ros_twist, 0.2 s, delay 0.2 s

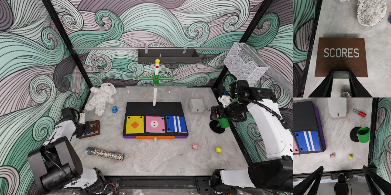R 273 -334 234, 19 -2 -98, -9 -100 0, 97. L 289 449 66, 35 9 -93, 24 -97 0, 34. Camera -55 59 792, 65 0 -76, 0 -100 0

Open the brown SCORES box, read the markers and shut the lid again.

right_twist: {linear: {x: 0.000, y: 0.000, z: 0.000}, angular: {x: 0.00, y: 0.00, z: 0.00}}
right_gripper: {position: 0.097}
left_twist: {linear: {x: -0.010, y: -0.005, z: -0.031}, angular: {x: 0.03, y: -0.11, z: 0.00}}
left_gripper: {position: 0.032}
